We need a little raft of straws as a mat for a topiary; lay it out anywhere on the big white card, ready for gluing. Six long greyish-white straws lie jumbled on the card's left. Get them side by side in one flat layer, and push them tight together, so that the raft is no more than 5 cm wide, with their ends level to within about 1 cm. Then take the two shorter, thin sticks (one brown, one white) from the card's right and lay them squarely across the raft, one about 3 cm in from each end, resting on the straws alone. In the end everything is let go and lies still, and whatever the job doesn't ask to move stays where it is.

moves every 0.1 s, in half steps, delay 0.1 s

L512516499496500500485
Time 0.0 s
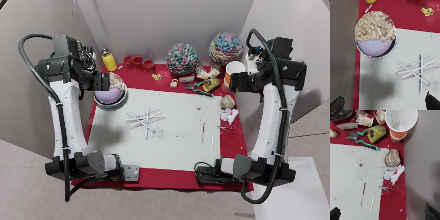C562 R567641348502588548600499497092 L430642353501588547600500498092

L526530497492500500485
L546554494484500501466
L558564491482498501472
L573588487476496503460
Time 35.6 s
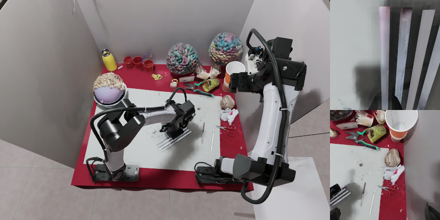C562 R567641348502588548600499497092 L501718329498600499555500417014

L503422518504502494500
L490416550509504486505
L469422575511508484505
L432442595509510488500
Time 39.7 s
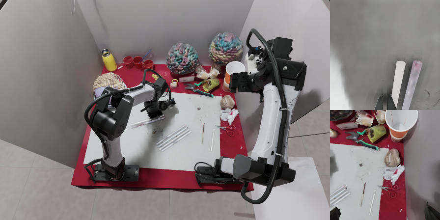C562 R567641348502588548600499497092 L480718355499600501537501407003

L500504492
L500504492
L500488492
L500472492
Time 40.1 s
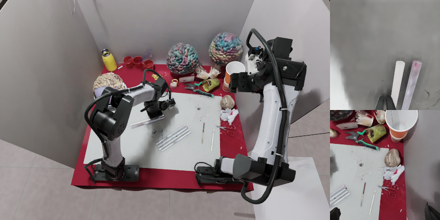C562 R567641348502588548600499497092 L480718355499600501537501407003

L521454485498496498500
L549434486504492496500
L595432478510482492500
L629438470517470489500
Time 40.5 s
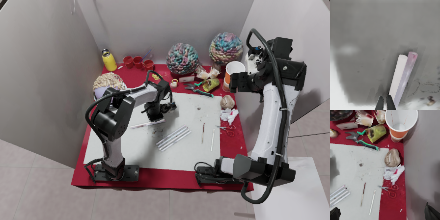C562 R567641348502588548600499497092 L481716348494600493536496407003

L632458460514464491500
L622472459510458490500
L593486474506460492500
L571500481504464494500
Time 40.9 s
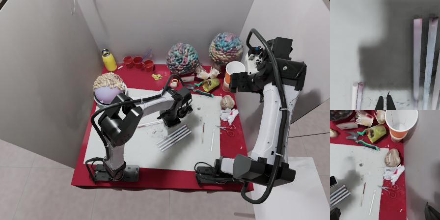C562 R567641348502588548600499497092 L501712339497600499544500410003

L544500496502474496500
L530492505502480494500
L523486515504486492500
L521484515504490494500
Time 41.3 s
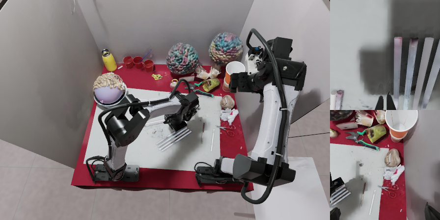C562 R567641348502588548600499497092 L505714336496600497553500415003

L521484515504494494500
L521484515504494492500
L514490511504496494500
L508494504
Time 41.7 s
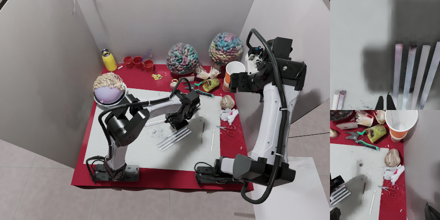C562 R567641348502588548600499497092 L507713337497600498555500416003

L506494504
L506496504
L504496502
L502496502
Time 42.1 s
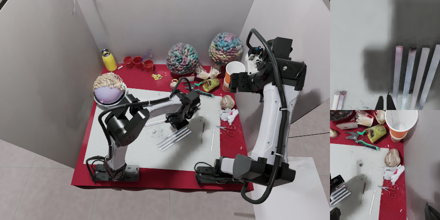C562 R567641348502588548600499497092 L507712338498600499556500417003

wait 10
L488488501500504500508
L476478505500508500508
L446472508500516500525
L419474510500524502521
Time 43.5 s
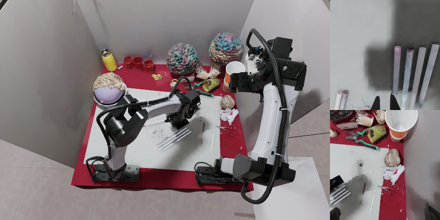C562 R567641348502588548600499497092 L507710338500600501554500416016

L377484511496534506518
L356498506494542508509
L358506502494546508500
L372510498494546508500
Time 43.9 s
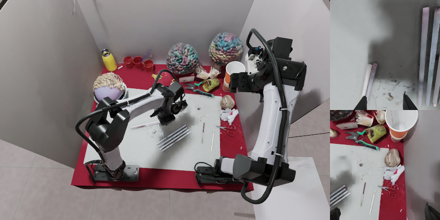C562 R567641348502588548600499497092 L488704343502600503541502409039

L400518492492542508500
L420526488492536508500
L449526484492526508500
L469522483492516506500
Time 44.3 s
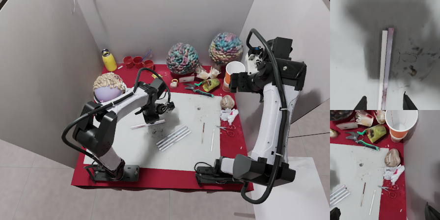C562 R567641348502588548600499497092 L476705344501600502526501403039

L479518483494508504500
L481518485494504504500
L481516483494500504500
L481516483494500506500
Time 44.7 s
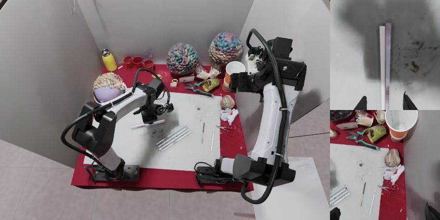C562 R567641348502588548600499497092 L476705344501600502522502402039

L485512487494500504500
L490508494
L494504496
L496504496
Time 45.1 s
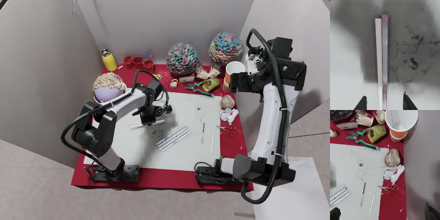C562 R567641348502588548600499497092 L474706343500600500522500402039

L498502496
L498502496
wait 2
L496526502
L490550504
L490568502
L492578498
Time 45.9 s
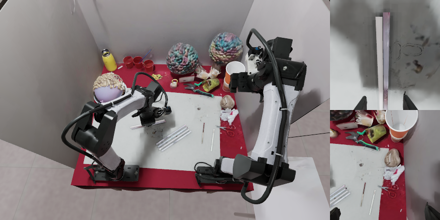C562 R567641348502588548600499497092 L473712343501600501522501403039

L494556496496502504500
L496530496496502504500
L498512500
L500508504
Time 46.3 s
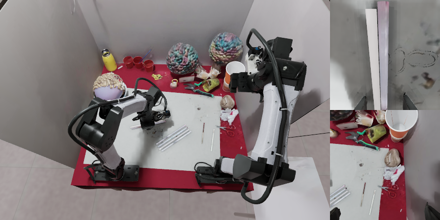C562 R567641348502588548600499497092 L472718342500600500522500402039

L500508502
L500508502
L500508502
L500506502
L500504502500500502471
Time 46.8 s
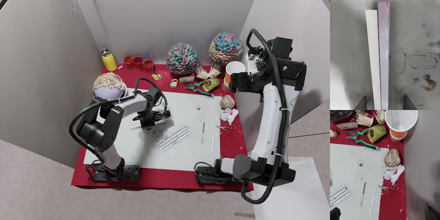C562 R567641348502588548600499497092 L473718343500600499521500402039

L500504502500500500471
L500504502500500500486
hold
L498504502
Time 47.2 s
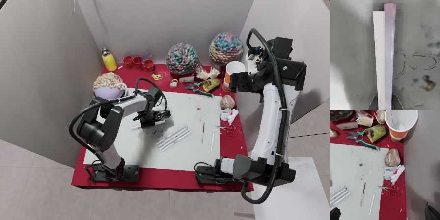C562 R567641348502588548600499497092 L473718342500600499521499402015

L498504502
L498488502500500502506
L498474502
L516454499500492502500
L538434500504486498500
L586436498512470497500
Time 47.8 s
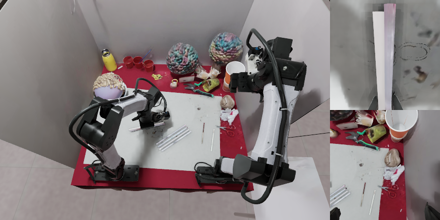C562 R567641348502588548600499497092 L472716339496600494523495403015

L623446485514456495500
L629466478512446495500
L619484475508440496500
L589500480504446498500
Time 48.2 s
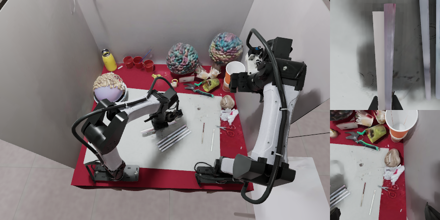C562 R567641348502588548600499497092 L489711336498600498535499406014

L573504485502454498500
L546496498504468496500
L534490506504480494500
L526484509504488494500
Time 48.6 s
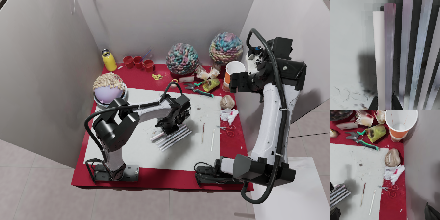C562 R567641348502588548600499497092 L496714332496600497552500415014

L524484509504492494500
L524484509504496494500
L522484507504498494500
L518488505504498496500
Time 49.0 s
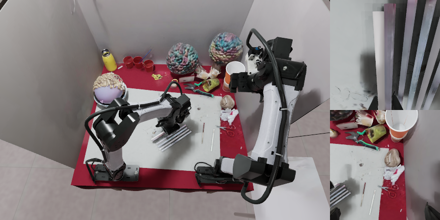C562 R567641348502588548600499497092 L498713333498600498555500417014

L510492500
L506496500
hold
hold
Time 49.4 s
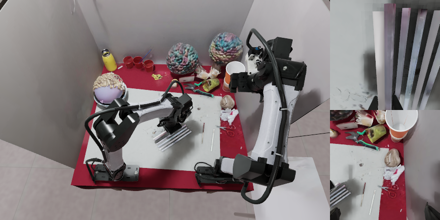C562 R567641348502588548600499497092 L499712333499600499556500417014

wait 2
L498512498
L498526496
L496538496
L486550489
L477546483494500508500
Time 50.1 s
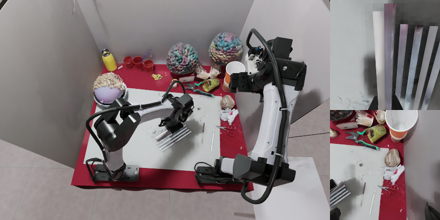C562 R567641348502588548600499497092 L502714335502600502556501417014

L477532483494500508500
L481520485494500506500
L483518487496500504500
L483518487496500504500
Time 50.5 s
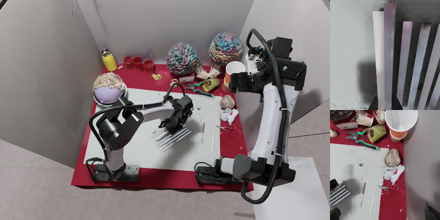C562 R567641348502588548600499497092 L501716334501600501556501417014

L481518487496500506500
L484512489496500504514
L490506494498500502508
L494482496
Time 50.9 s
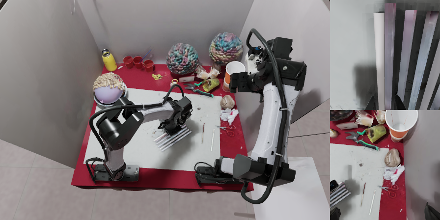C562 R567641348502588548600499497092 L499718333499600500556500417025

L498460500
L502442502
L517426515506500492500
L536430512511500486508
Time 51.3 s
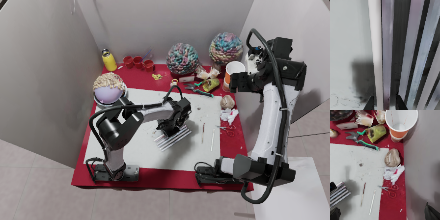C562 R567641348502588548600499497092 L496715330493600495556500417023

L544442500511500486508
L545460484508500490534
L547468480506500490530
L538470492506498490540
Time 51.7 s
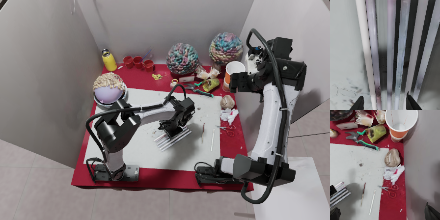C562 R567641348502588548600499497092 L500712327495600497554500416059

L528470503506496490532
L522472509506496490517
L522472511506498490500
L522472509506498490500
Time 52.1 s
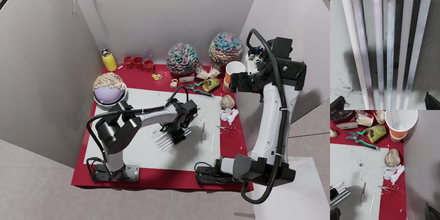C562 R567641348502588548600499497092 L501712326495600497555500417091

L520472509506498492500
L518474509504500492500
L512480507504500494500
L506490502
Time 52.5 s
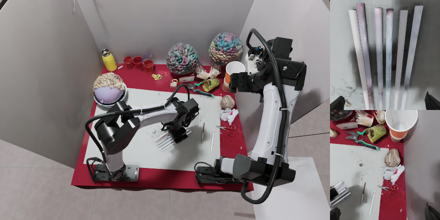C562 R567641348502588548600499497092 L504709327499600500556500417091

hold
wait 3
L498520504
L494540508
L490558504
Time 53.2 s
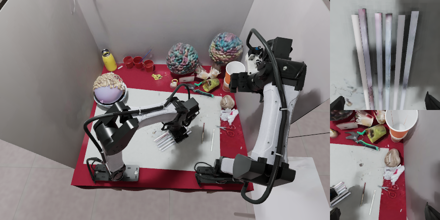C562 R567641348502588548600499497092 L506709329502600502556500417091

L478578495494500508500
L470570489491502512500
L469556485491502514500
L473538487491502512500
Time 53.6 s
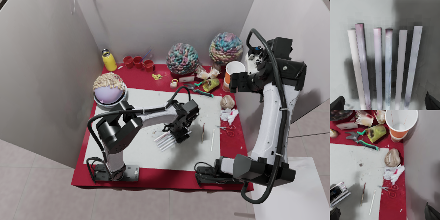C562 R567641348502588548600499497092 L506714329503600503556500417091

L476534491494502510500
L476534491494502510500
L476534491494502510500
L478528491494500508500
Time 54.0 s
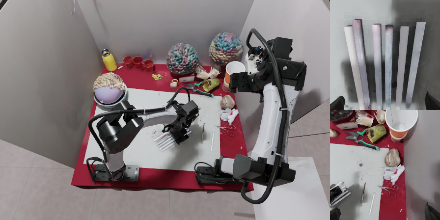C562 R567641348502588548600499497092 L505716328502600501555500417091

L486516497
L494506502498500502460
L498504502500500500460
L500502500500500500471
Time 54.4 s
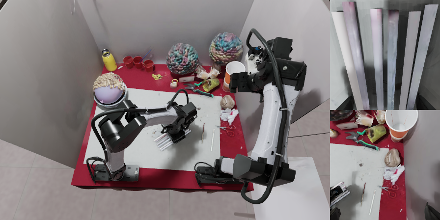C562 R567641348502588548600499497092 L503718328499600500555500416052

L500500500500500500489
L498500500500500500495
hold
hold
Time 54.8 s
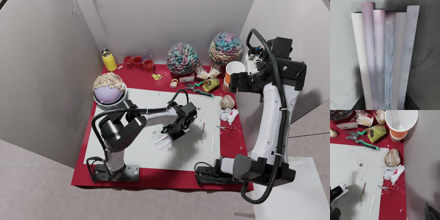C562 R567641348502588548600499497092 L503718328499600500555500416043

hold
L498496500500500500513
L498494500500500500513
R494514496496502500489 L500478498500500500507
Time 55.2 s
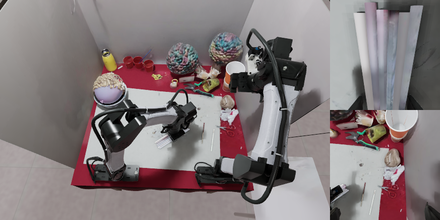C562 R567641348502588548600499497092 L503718328499600500555500417052

R488526491492502502489 L502464494
R479552483486506501474 L498434500502498498500
R471568477482508501479 L501406512506496490500
R463588466478512503460 L483378531517488481500
